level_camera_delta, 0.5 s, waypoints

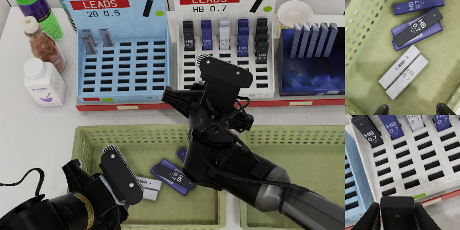R -10 680 386, -1 63 77, 91 32 -25, 19. L -159 694 213, 20 88 43, 53 27 -80, 30. Camera 879, -9 89 45, 99 10 0

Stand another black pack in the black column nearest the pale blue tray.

R471519540525485465489 L500503500474393447501
